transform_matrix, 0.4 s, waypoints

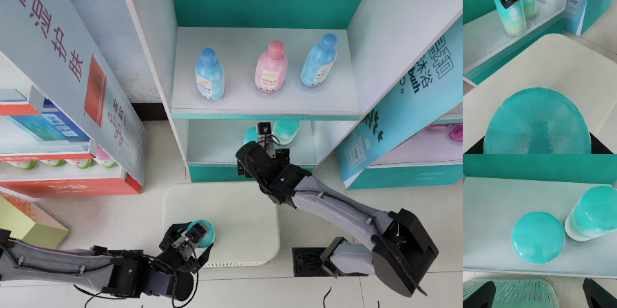R 293 -120 119, 66 2 -75, 5 -100 2, 92. L 67 49 110, 57 -55 -60, -71 -70 -3, 74. Camera -11 -11 955, 34 -3 -94, -1 -100 3
right matrix: 0.746 0.051 0.664 0.293 0.050 -0.999 0.021 -0.120 0.664 0.017 -0.747 0.119; gripper: 0.092
left matrix: 0.408 -0.711 0.573 0.067 -0.446 -0.703 -0.555 0.049 0.797 -0.029 -0.604 0.110; gripper: 0.074

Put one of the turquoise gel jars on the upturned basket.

right matrix: 0.719 0.029 0.694 0.299 0.032 -0.999 0.009 -0.117 0.694 0.016 -0.720 0.124
left matrix: 0.414 -0.723 0.553 0.062 -0.437 -0.690 -0.576 0.041 0.798 -0.003 -0.602 0.109; gripper: 0.058
